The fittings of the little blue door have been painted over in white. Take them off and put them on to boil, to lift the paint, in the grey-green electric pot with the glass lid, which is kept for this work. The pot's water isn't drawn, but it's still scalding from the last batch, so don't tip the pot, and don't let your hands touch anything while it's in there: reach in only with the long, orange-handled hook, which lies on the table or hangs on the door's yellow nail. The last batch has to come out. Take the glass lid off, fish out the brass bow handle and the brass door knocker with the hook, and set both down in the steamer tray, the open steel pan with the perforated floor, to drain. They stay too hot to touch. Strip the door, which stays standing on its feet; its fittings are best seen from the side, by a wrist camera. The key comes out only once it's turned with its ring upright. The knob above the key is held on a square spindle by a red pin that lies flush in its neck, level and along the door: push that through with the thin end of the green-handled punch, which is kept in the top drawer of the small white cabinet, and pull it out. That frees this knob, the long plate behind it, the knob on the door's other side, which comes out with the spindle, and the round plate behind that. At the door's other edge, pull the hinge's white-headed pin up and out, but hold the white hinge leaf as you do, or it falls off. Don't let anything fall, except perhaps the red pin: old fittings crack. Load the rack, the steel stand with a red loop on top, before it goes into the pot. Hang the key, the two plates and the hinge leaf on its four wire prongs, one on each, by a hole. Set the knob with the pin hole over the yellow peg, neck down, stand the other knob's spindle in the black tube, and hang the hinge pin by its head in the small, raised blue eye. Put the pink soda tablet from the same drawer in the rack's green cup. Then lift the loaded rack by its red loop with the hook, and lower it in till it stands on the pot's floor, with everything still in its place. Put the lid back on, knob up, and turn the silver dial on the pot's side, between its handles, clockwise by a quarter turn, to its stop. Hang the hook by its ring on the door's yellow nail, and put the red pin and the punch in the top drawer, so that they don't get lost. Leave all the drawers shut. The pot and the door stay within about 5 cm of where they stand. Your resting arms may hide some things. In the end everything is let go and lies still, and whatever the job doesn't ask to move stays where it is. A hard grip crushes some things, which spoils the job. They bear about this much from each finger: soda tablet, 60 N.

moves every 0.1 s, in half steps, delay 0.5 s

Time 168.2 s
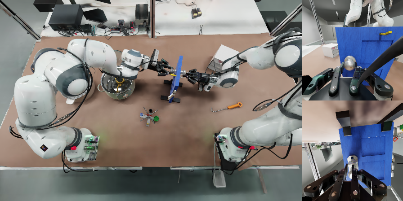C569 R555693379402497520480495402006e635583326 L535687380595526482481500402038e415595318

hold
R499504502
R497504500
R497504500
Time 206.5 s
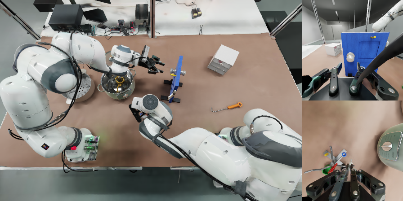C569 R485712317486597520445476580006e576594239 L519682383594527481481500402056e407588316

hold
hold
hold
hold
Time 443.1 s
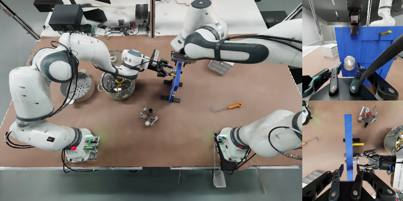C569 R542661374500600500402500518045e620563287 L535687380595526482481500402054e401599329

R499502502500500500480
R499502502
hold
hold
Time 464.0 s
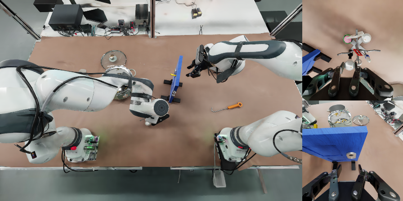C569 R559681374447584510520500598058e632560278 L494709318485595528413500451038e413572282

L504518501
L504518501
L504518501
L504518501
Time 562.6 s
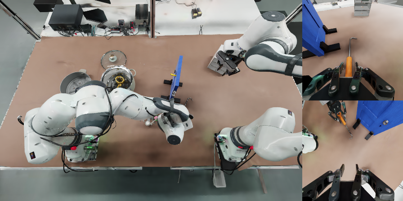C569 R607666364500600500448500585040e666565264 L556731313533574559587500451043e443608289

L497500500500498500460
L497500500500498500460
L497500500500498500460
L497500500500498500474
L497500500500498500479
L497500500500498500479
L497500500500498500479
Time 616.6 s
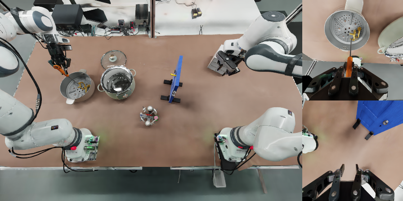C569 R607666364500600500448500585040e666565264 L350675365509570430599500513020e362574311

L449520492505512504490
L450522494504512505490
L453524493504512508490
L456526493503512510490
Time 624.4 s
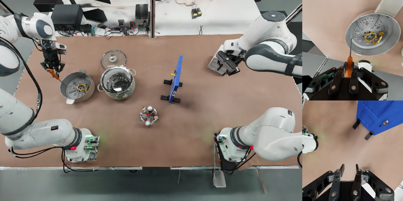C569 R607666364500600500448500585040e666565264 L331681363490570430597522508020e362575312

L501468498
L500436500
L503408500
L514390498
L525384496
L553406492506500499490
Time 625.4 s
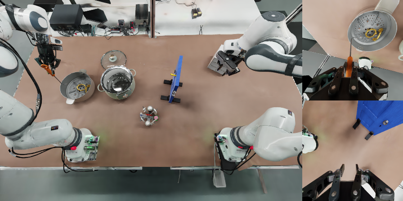C569 R607666364500600500448500585040e666565264 L331669363490569428597522508020e363573310

L617478478503490500490
L592482478504490498490
L592480475504490498490
L598478474504490498490
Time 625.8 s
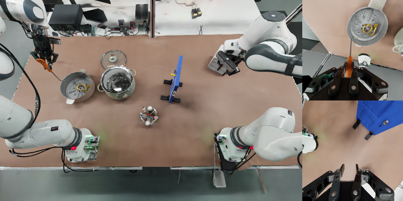C569 R607666364500600500448500585040e666565264 L338657363488570429597523506020e366570305

L609474473504490498490
L593478474504490498490
L596478473504490498490
L597478472504490498490
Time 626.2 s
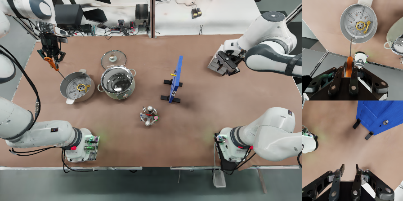C569 R607666364500600500448500585040e666565264 L351653362488569429597523507020e369569303

L608476470504488498490
L590480471504490498490
L593480471504488498490
L596480466504486498490
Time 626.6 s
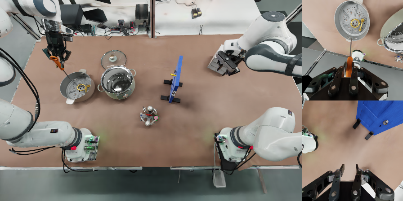C569 R607666364500600500448500585040e666565264 L363650361489569429597523508020e371568301

L606480463503484500490
L586486466503486500490
L590488461501484498490
L595488458501482498490
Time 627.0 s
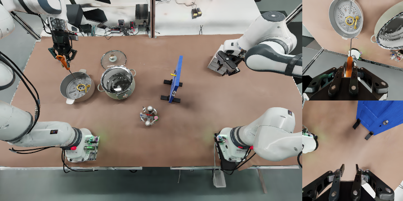C569 R607666364500600500448500585040e666565264 L374646359491570429597523510020e373567299

L604488452501478498490
L583490457503482500490
L584492452503480500490
L591496450504478498490
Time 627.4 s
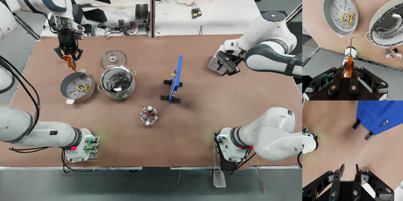C569 R607666364500600500448500585040e666565264 L386644357493570429596523513020e375566297

L601498445504474498490
L583502454506478499490
L585504451506476499490
L590506447506472499490
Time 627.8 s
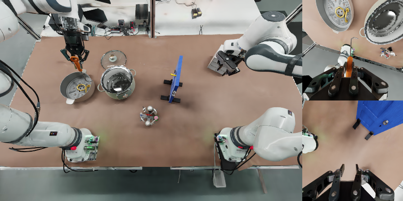C569 R607666364500600500448500585040e666565264 L397642354497570428595524518020e376565295

L599508441506468499490
L582508448506472499490
L581508445506472499490
L587508442506470499490
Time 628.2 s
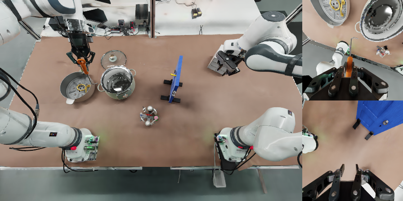C569 R607666364500600500448500585040e666565264 L407641348501570428594524525020e377564291

L596508439504466498490
L580506447503470500490
L581506445504470501490
L587506445504468501490
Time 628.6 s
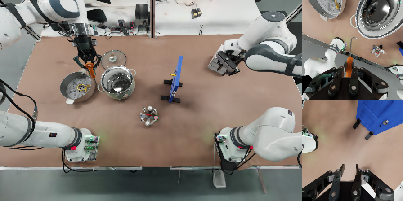C569 R607666364500600500448500585040e666565264 L418642343508570429591524534020e378562286

L598508440506466499490
L579506449504470498490
L579506446503470500490
L581504445503466500490
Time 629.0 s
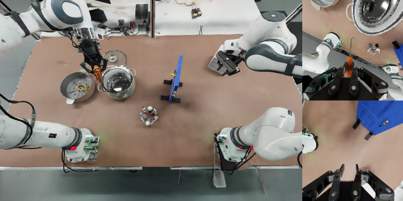C569 R607666364500600500448500585040e666565264 L429642337515571431587524543020e378561280

L593506444503464500490
L575506451503468500490
L576504449503468500490
L580504447503466500490
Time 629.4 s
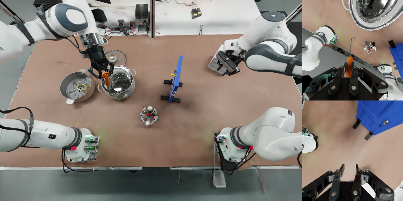C569 R607666364500600500448500585040e666565264 L440643331521572433582524552020e378560275

L590504444503464500490
L572504451503468500490
L572504451503468500490
L575502451501464498490
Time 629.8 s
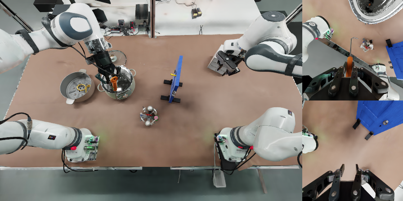C569 R607666364500600500448500585040e666565264 L450644324527572436576524560020e378560269

L585502448501462498490
L567502455501468498490
L567504455502466501490
L572504456500462500490
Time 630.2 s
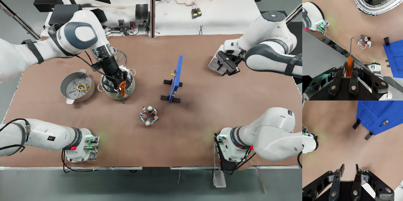C569 R607666364500600500448500585040e666565264 L461645318533573440570524568020e378560263

L578506453501460498490
L581516450501456498490
L577522452502452501490
L553520464500458500490
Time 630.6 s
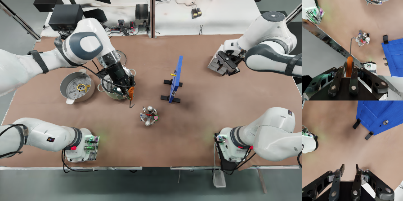C569 R607666364500600500448500585040e666565264 L472646312539573444562523575020e378560258

L537526473500456500490
L526530484500454500490
L520532490500454500490
L513532492500456500490
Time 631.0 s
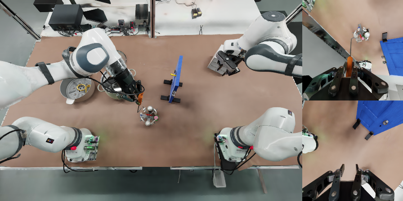C569 R607666364500600500448500585040e666565264 L485648305546574451552523583020e377560254

L506526495500460500490
L502522497500464500490
L498518499500466500490
L497514500498470499490
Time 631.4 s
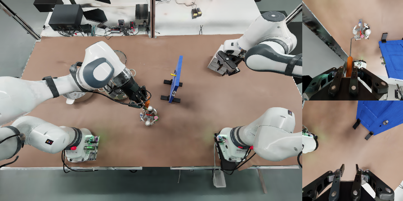C569 R607666364500600500448500585040e666565264 L493652301552575459538522590020e377561250

L497512500498470499490
L497512500498470499490
L497512500498470499490
L494508501498474499490
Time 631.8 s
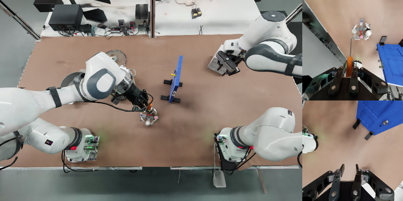C569 R607666364500600500448500585040e666565264 L495657300556576467527521594020e376561247

L490502503498478499490
L489498505498482499490
L491496506498482499490
L491496506500482497490
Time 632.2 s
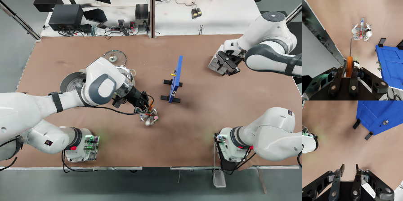C569 R607666364500600500448500585040e666565264 L496660299559576471520521596020e376562246

L491496506500482497490
L489496505498484499490
L490496503498484499490
L490496503498484499490
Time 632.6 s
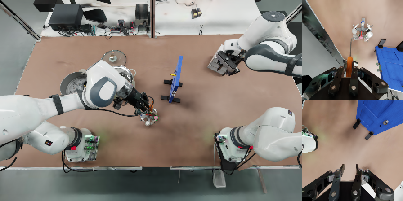C569 R607666364500600500448500585040e666565264 L497661299559576472517522596020e376562246

L490496503498484499490
L490496503498484499490
L490496503498484499490
L489496502501486498490
L490496500501490498490
L493498500
L496498499
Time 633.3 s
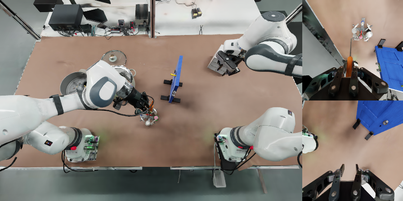C569 R607666364500600500448500585040e666565264 L497661299559576473516522596020e376562246

hold
hold
hold
hold
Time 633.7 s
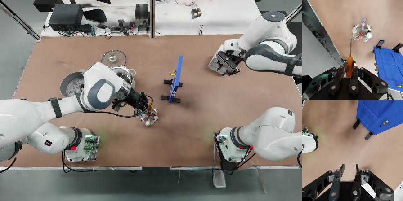C569 R607666364500600500448500585040e666565264 L496661299561575476511522597020e375562244

L502512501
L503524502
L503534502498500499490
L504540501
L506542502
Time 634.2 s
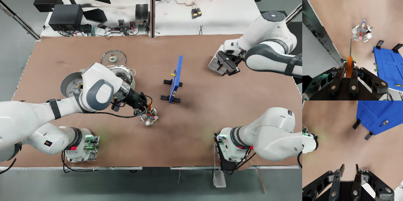C569 R607666364500600500448500585040e666565264 L495661299562575477511521597020e374563242

L509542501
L510540503497506498490
L512538501497506498490
L512530501498506499490
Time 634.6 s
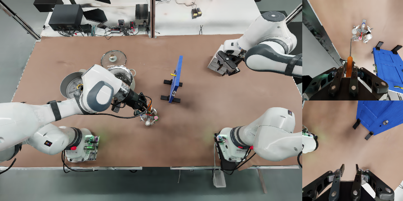C569 R607666364500600500448500585040e666565264 L495663299562575478508522597020e374563242

L512528501
L510526500
L511524498500506497490
L510526500500506497490
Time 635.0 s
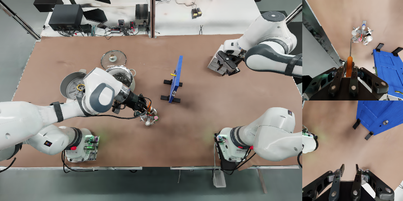C569 R607666364500600500448500585040e666565264 L494667299562575478508522597020e376562245

L510530500
L510528500
L510524500
L510518500
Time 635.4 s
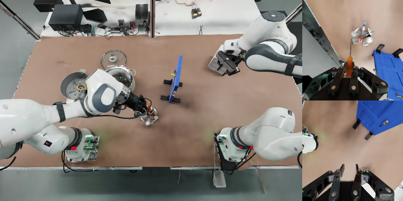C569 R607666364500600500448500585040e666565264 L494670299562575478507523597020e377561247

L510514500
L510510500
L512510501
L512508501
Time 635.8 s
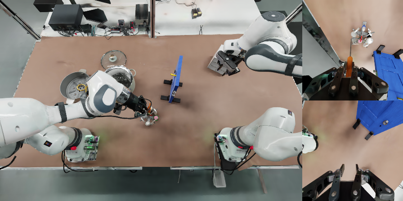C569 R607666364500600500448500585040e666565264 L494672299562575478508523597020e378561249

L512506501
L512504501
L512504501
L512504501
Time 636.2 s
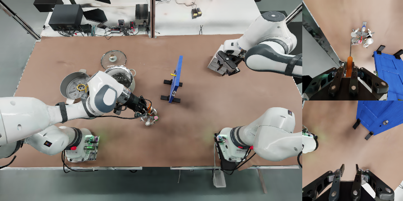C569 R607666364500600500448500585040e666565264 L494673299562575477508523597020e378561250

L512502501
L512500501
L510500503
L510500503
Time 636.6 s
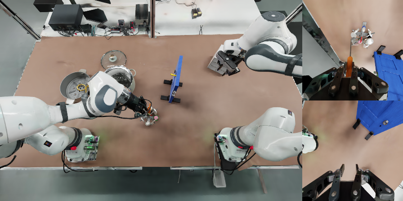C569 R607666364500600500448500585040e666565264 L494674299562575477509523597020e379561250

L510500503
L510500503
L510500503
L510500503
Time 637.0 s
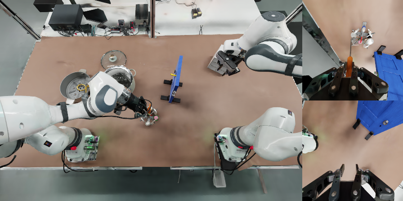C569 R607666364500600500448500585040e666565264 L494674299562575477509523597020e379561251

L508500503
L505500504
hold
hold
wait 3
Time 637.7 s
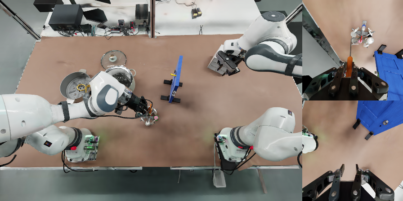C569 R607666364500600500448500585040e666565264 L496674299562574476510523597020e379561252

L500498507
L499498514
L502498518
L502498521
L502500524
L501502526
L500504527
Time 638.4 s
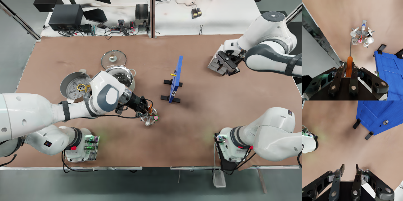C569 R607666364500600500448500585040e666565264 L496674299563574476510523597020e380561253

L498504526
L497504528
L498502530
L498500520506504505490
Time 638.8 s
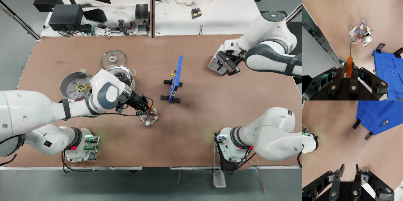C569 R607666364500600500448500585040e666565264 L497673302564573476509523597020e380560255

L495498511510504503490
L494496501515504503490
L493494493520504502490
L491486486519504501490
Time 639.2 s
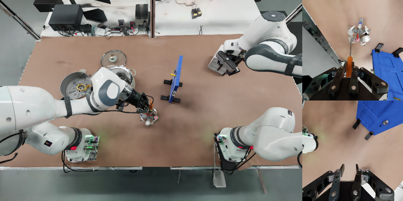C569 R607666364500600500448500585040e666565264 L497673305564573476509523597020e381560257

L488480482517504500490
L482472484514502498490
L479468488512500497490
L480464490512498497490
